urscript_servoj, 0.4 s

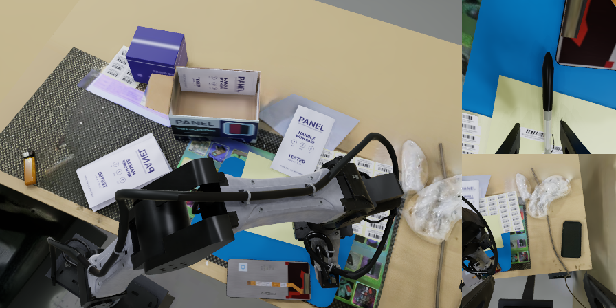R joints -13 77 99 -85 -6 -12, 273 -271 307, 47 1 -88, 2 -100 0, 92. L joints -45 124 94 -60 1 102, 294 -65 26, 2 -1 -100, -54 84 -2, 37. Camera 69 -6 780, 35 20 -92, 50 -87 0
servoj([-0.2239, 1.3462, 1.7310, -1.4804, -0.1067, -0.2071]) # right
rq_move(0) # right
servoj([-0.7903, 2.1605, 1.6476, -1.0456, 0.0091, 1.7836]) # left
rq_move(152) # left

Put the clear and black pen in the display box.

servoj([-0.7908, 2.1633, 1.6154, -1.0426, 0.0064, 1.7832]) # left
rq_move(155) # left
